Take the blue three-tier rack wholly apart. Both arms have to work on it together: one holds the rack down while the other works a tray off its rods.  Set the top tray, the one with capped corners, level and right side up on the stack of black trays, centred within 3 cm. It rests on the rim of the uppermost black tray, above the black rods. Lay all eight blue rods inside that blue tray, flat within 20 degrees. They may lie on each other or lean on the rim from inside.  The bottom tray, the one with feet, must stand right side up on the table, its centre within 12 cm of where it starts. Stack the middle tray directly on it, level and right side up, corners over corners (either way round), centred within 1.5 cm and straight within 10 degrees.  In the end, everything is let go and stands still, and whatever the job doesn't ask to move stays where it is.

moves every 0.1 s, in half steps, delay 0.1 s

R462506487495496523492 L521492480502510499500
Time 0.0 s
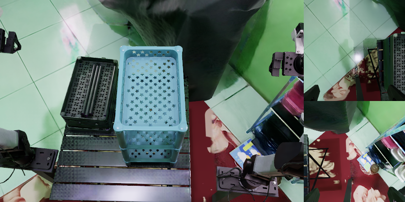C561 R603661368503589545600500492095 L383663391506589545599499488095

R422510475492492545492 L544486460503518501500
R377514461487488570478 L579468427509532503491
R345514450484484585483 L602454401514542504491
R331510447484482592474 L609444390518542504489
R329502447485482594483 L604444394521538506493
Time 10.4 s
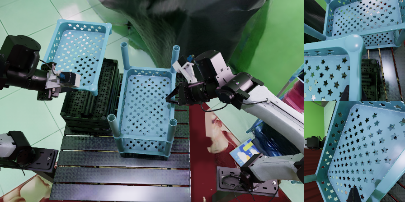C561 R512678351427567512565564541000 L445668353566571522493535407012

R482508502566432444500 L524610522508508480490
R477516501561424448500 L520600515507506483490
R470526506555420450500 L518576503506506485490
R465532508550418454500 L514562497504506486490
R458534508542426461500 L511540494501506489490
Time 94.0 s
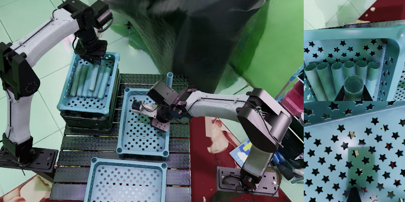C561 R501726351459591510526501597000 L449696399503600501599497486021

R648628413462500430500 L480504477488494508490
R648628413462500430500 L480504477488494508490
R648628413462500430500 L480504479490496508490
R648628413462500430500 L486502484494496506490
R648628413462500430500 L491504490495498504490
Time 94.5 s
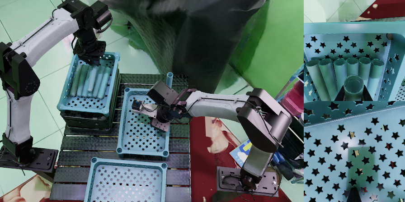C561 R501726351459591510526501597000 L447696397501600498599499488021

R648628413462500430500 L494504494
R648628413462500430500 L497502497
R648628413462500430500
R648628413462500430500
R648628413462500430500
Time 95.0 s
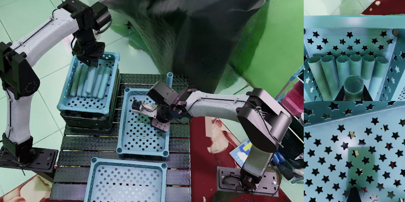C561 R501726351459591510526501597000 L446697396499600496599500489021

R648628413462500430500
R648628413462500430500 L500500500500500500514
R648628413462500430500 L500500500500500500510
R648626413462500430500 L505472509515512495508
R648628413462500430500 L509442516528524491500
R648628413462500430500 L538416525546544474500
R648628413462500430500 L563392532562562458500
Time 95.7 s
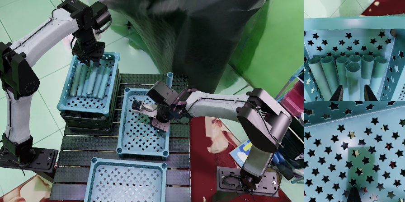C561 R501726351459591510526501597000 L447695397501600498599499485030

R648628413462500430500 L584400525570576443505
R648628413462500430500 L599418520574584436505
R648628413462500430500 L598440510569586435507
R648628413462500430500 L602444508570588432500
R648628413462500430500 L601438505572588430506
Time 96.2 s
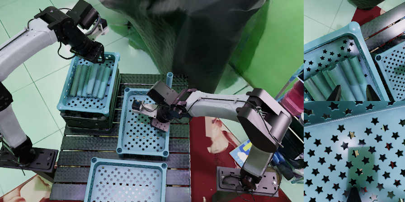C561 R501726351459591510526501597000 L455687396532593520582483445037

R648628413462500430500 L599430501573588427500
R648628413462500430500 L594422498574588425506
R648628413462500430500 L588420498574586425500
R648628413462500430500 L582422494573584427506
R648628413462500430500 L579424491571580428500
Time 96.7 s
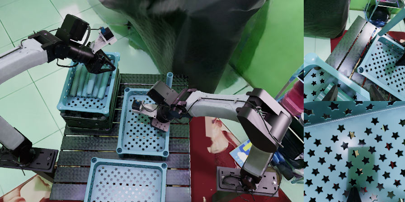C561 R501726351459591510526501597000 L466689392570569516540480411046

R648628413462500430500 L591430489564570432505
R648628413462500430500 L601444488555562438500
R648628413462500430500 L630468484539554445500
R648628413462500430500 L649484474527548453500
R648628413462500430500 L670492465518542460500
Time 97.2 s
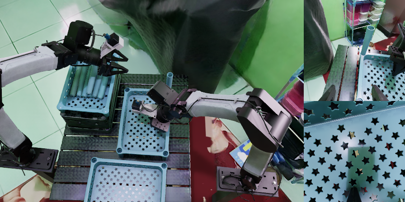C561 R501726351459591510526501597000 L482690390590543500503493400051

R648628413462500430500 L678482471515536461500
R648628413462500430500 L660470481515524468500
R648628413462500430500 L636474484515514474500
R648628413462500430500 L599472486513508481500
R648628413462500430500 L578472489513506483500
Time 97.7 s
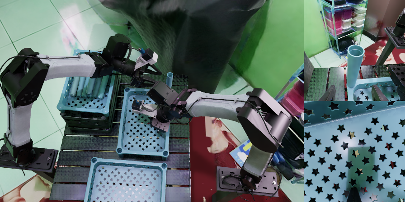C561 R501726351459591510526501597000 L511699383592534482483493402051

R648628413462500430500 L550466498511502484500
R648628413462500430500 L533464504511500484500
R648628413462500430500 L521462508512500485500
R648628413462500430500 L521462508512500485500
R648628413462500430500 L520464508512500485500
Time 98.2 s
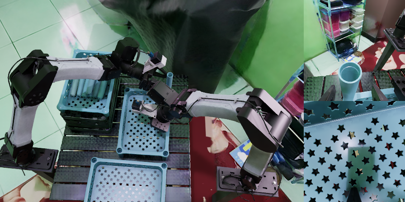C561 R501726351459591510526501597000 L517700381592534481482493402051

R648628413462500430500 L521464506512502485500
R648628413462500430500 L517466507510502486500
R648628413462500430500 L512476504508500491500
R648628413462500430500 L506488500504500494500
R648628413462500430500
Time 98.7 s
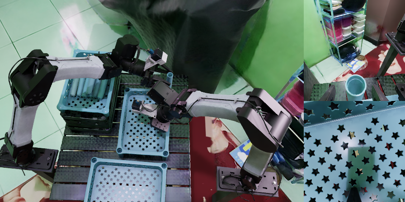C561 R501726351459591510526501597000 L519695382594529482482499402051

R648628413462500430500
R648628413462500430500 L499504498
R648628413462500430500 L499506498
R648628413462500430500 L497506499
R648628413462500430500 L497506499
R648628413462500430500 L497506499
R648628413462500430500 L497506499
R648628413462500430500 L497506499
R648628413462500430500 L497506499
R648628413462500430500 L497506499
R648628413462500430500 L497506499
R648628413462500430500 L497506499
R648628413462500430500 L500504500
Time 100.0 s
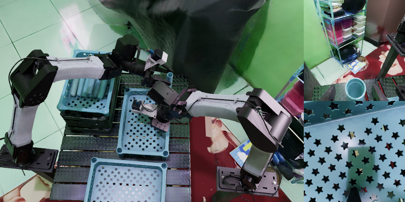C561 R501726351459591510526501597000 L519695382594528483482500402051

R648628413462500430500
R648628413462500430500
R648628413462500430500
R648628413462500430500 L502502499498500501460
R648628413462500430500 L501500497498500501460
R648628413462500430500 L501500497500500500466
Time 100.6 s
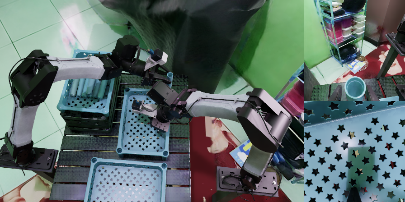C561 R501726351459591510526501597000 L519695382594528483482500402027

R648628413462500430500 L501498497500502500480
R648628413462500430500 L503472497506502494480
R648628413462500430500 L505446496512504485480
R648628413462500430500 L507420496516506478490
R648628413462500430500 L509396495522506470490
R648628413462500430500 L511370494528508463490
R648628413462500430500 L513344496532510456490
R648628413462500430500 L489350491507502489490
R648628413462500430500 L463356489480496523490
R648628413462500430500 L416336500489490523490
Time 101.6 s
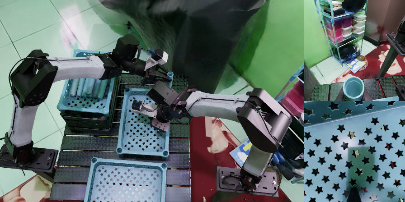C561 R501726351459591510526501597000 L519694383593532483483497401020

R653628414462502428500 L370320503502488512490
R651628414462502428500 L325374512508480516490
R651628414462502428500 L311442522503474528490
R606586440473500450500 L311506520492466547490
R564544464484500472500 L313528515485460558490
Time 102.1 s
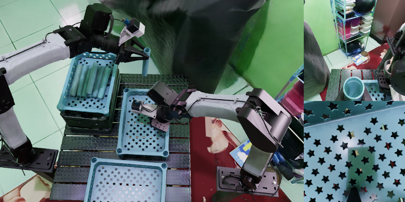C561 R500726351459591510525501597000 L495667387591541496497496400020

R523512488495498491500 L315528507482452565490
R484478509504498511500 L313522501482448571490
R502460499501498508500 L321510500482442573490
R521444487497498505500 L326500503484440573490
R544406481498502507500 L343500502480436566490
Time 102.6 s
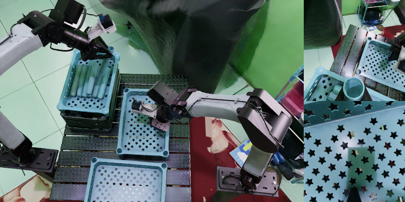C561 R501725351459591510525501597000 L464673392566574515532490406020

R560382476497502511500 L353504500476430561490
R592390478497508511523 L375512499470426554490
R616414474494510508523 L392526500464422550490
R640448466492512503540 L413538499458418544490
R652474456487512498524 L429542496456414538490
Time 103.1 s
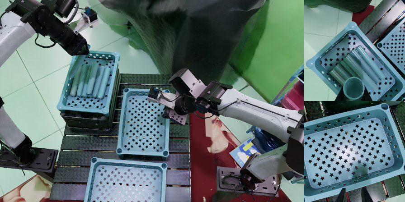C561 R515701350450585518532498595028 L443674395530593521570494429020

R648480457487512500535 L447540499459412528490
R639476462491512503523 L462538500461412523490
R602480477496512506520 L469540502468418517490
R570486487497510505508 L474542504474426511490
R530504488494502502505 L474552498474448511490
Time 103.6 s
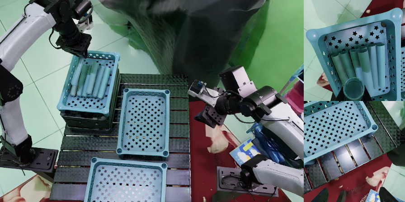C561 R542691349451582529548497588073 L439685398508599507596494471020

R510512486492496503500 L477558493473470509490
R500514487492494503500 L479558488474486511490
R498512488492496503500 L481550487476494510490
R498512488492496503500 L486524490485496505490
R498512488492496503500 L486506490491498503490
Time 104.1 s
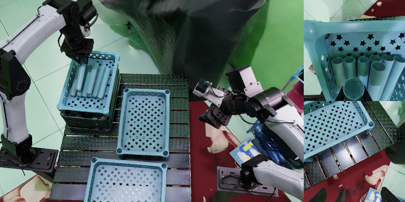C561 R545691348451582529548498587076 L437696399502600495599498487020

R499510490494498502500 L485498488494498502490
R498506494 L485496488494498502490
L485496488494498502490
L485496488494498502490
L487496487494498502490
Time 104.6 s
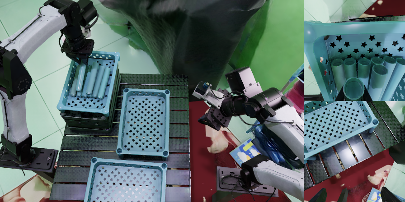C561 R544692347450583526547501588076 L437697399502600494599498488020

L490496489
L494494489
L496494493
L499494496
L499494498
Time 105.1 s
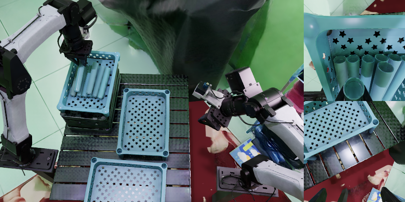C561 R544692347450583526547501588076 L436697397501600491599498489020

L500496500
L501496502
L501496502
L501496502
L501496502
L501496502
L501496502
L501496502
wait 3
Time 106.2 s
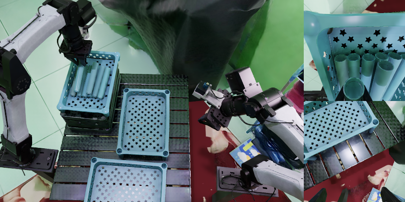C561 R544692347450583526547501588076 L436696397501600491599498489020

hold
L501500502500500500514
L501500502500500500510
L499470504512512498509
L499442509524524496500
L509422495535550491500
L519414481540572487500
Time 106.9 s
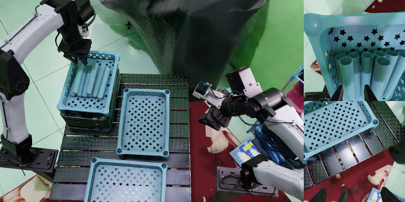C561 R544692347450583526547501588076 L435692397502600495599497484030

L527444455540590487500
L534482436534600489500
L531512427531602492500
L533516428530604490500
L535512427530602488500
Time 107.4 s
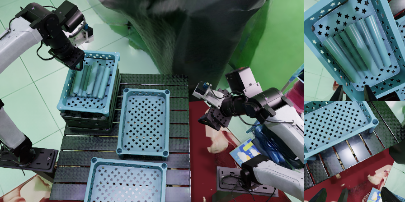C561 R544692347450583526548501588076 L436683383513599511577497436030

L536506425529604486500
L537506422529604486504
L536508418527604487500
L536508417527602485500
L535508415527602485500
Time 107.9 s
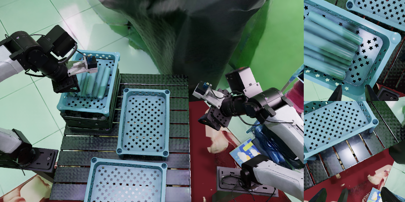C561 R544692347450583526548501588076 L439684364527595513525506403034

L535510415527602485500
L536510412527602485500
L536510412526600483500
L536508412524600484500
L538506412526600483505
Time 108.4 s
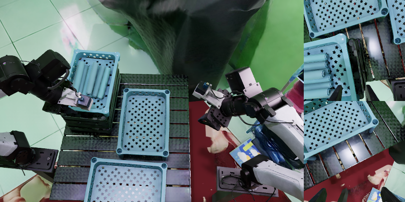C561 R544692347450583526548501588076 L441686346540591506466521408034

L539506409525600481505
L540518405523600480500
L539526403520600479500
L539548396516600478500
L539566390511600477500
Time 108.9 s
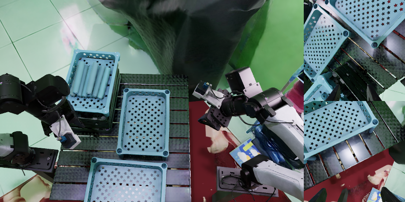C561 R544692347450583526548501588076 L445689327547588491422536449038

L529594385506596481500
L522610381501594483500
L505604399498574494500
L493594420495556504500
L503552453496532501500
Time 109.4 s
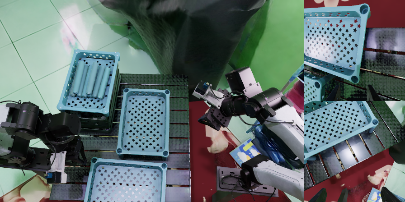C561 R544692347450583526548501588076 L444710306536588469407537499038

L508526472495518497500
L513504483494510494500
L510502484494508496500
L506504485495508497500
L506506485496506499500
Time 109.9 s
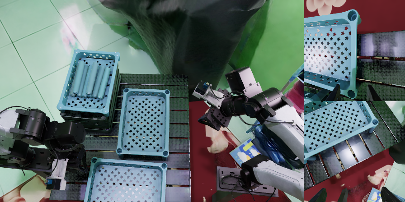C561 R544692347450583526548501588076 L444714303532588466407537507038

L503506489496506499500
L501508491
L499504496
hold
hold
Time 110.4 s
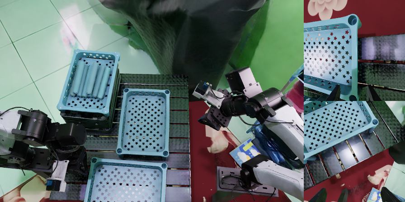C561 R544692347450583526548501588076 L444715302532587463408538509038

hold
hold
L522510489500494494500
L543518477498490488500
L549538463498490488500
L553548457498490488500
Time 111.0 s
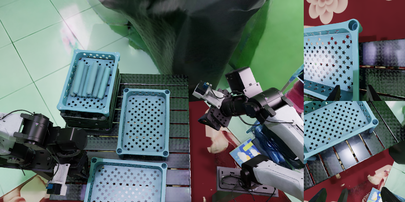C561 R544692347450583526548501588076 L446718298533586462408539510038

L544552468501492491500
L541552482502494493500
L527542498503492497500
L514536504504494501500
L511518507504494501500
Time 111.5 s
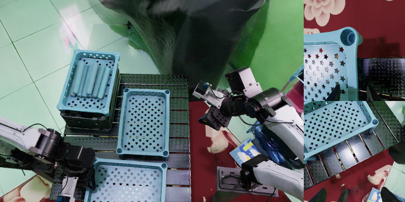C561 R544692347450583526548501588076 L449730292530587461408537511038

L511508507504494499500
L511500507503494497462
L509498508503494497462
L506500506504494499482
L504500507504494499489
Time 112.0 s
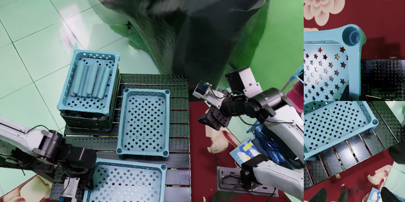C561 R544692347450583526548501588076 L449732292530587461408537511012

L504472507504494499489
L504444505504494499489
L494394506504494505490
L489354504503494509490
L511350509502470506490
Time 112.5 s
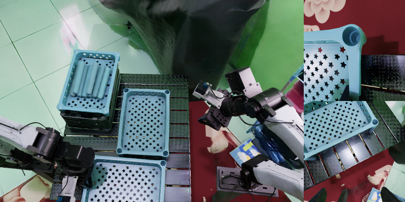C561 R544692347450583526548501588076 L450723293531588464407537509012

L524374515502446506490
L545430523500418506490
L568460528496398501490
L580480531497392499490
L588480530498390494490
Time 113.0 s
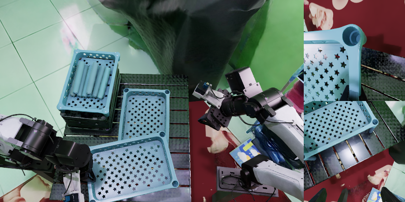C561 R544692347450583526548501588076 L457705294540589478409535476012

L592472524498392488490
L595466521499394484490
L597470527501398483490
L595474534502400487490
L601486557503406489490
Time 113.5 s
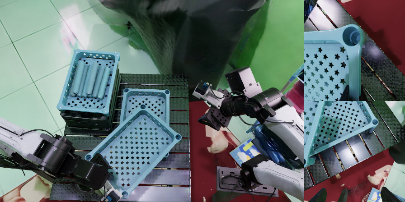C561 R544692347450583526548501588076 L472705296545589505438535429012

L604494577504410492490
L612504602504418492490
L617508619506424494490
L582508614506448494490
L548506602506470494490
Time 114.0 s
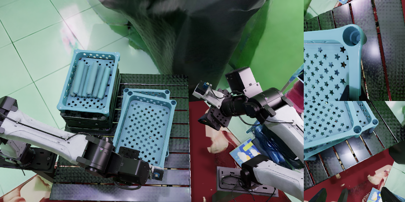C561 R544692347450583526548501588076 L494709309538589526481535408012

L511500577507486496490
L500498557508492497490
L498496532508498497490
L502488520508500497490
L507480515506500494490
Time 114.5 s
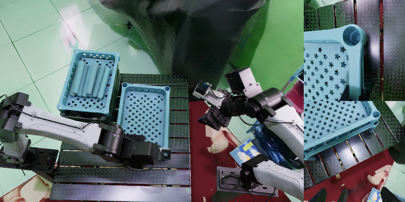C561 R544692347450583526548501588076 L495713321533589531491536407012

L507480515506500494490
L507480515506500494490
L507480515506500494490
L505480515507500496490
L504482513505500496490
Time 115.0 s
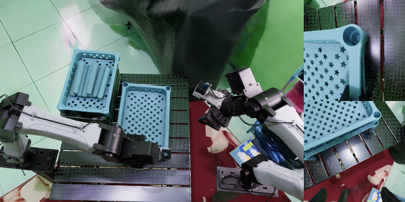C561 R544692347450583526548501588076 L496712321534589532491536407012

L503484508
L503486503
L502490499
L502496499
hold
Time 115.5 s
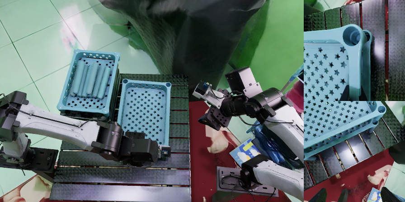C561 R544692347450583526548501588076 L496710323535587534492539408012

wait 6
L508506497496498495490
L513512496495496491490
L511522496496496493490
L503534497
L491542499497498503490
L485544499498498507490
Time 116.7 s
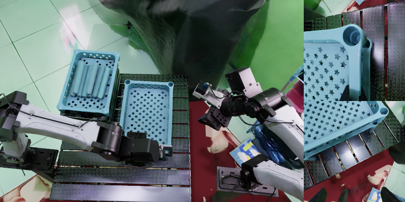C561 R544692347450583526548501588076 L498710322539586533494538408012

L489536499497498505490
L491530499497498505490
L491530499497498505521
L491528499497498505521
L491528499497498505517
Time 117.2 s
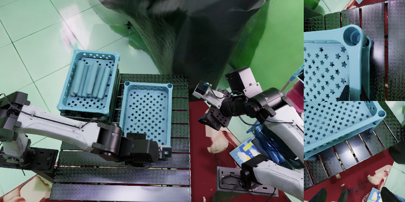C561 R544692347450583526548501588076 L498712322539586533494538408023

L489528499498498507500
L489514497498498507500
L492498494497498505500
L492456488497498505500
L492416484
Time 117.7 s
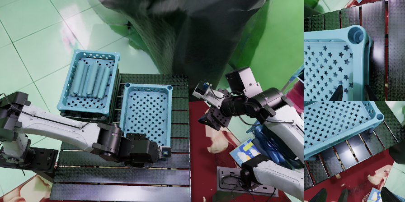C561 R544692347450583526548501588076 L497712323538586533494538408031

L449402485499498504512
L396412490500498506512
L331440497501498515521
L304454506503496514515
L305466510502496512521
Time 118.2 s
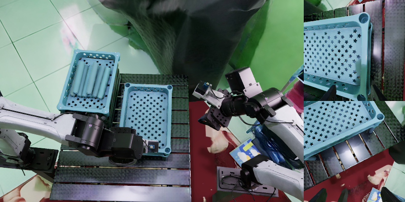C561 R544692347450583526548501588076 L484696321538587533495537407053

L317470508503498509514
L368476504502500506512
L411484500501502504506
L452498501
L473508501503500508500
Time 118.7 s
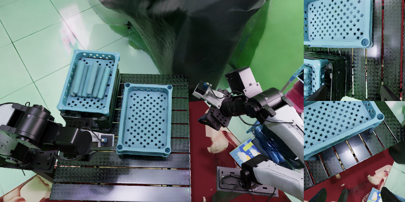C561 R544692347450583526548501588076 L457688322539586532496536407075

L483510499503500508500
L485508501503500508500
L487506500504500505500
L487506500504500505500
L489506499
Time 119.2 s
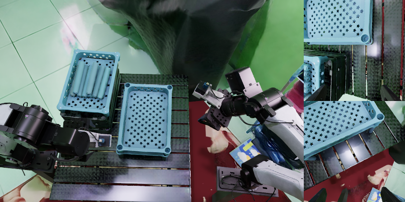C561 R544692347450583526548501588076 L455689322538587532495537407075

L492502503
L496500501
hold
hold
hold
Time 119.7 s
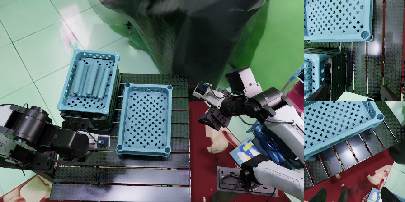C561 R544692347450583526548501588076 L454690322536587533495538408075

hold
hold
hold
hold
hold
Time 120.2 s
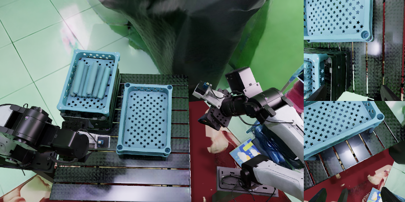C561 R544692347450583526548501588076 L454690322536587533495538408075

hold
hold
hold
hold
hold
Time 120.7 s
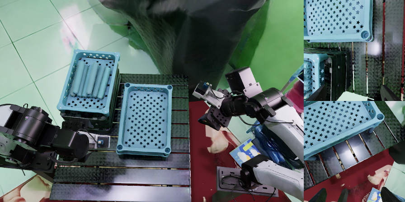C561 R544692347450583526548501588076 L454690322536587533495538408075

hold
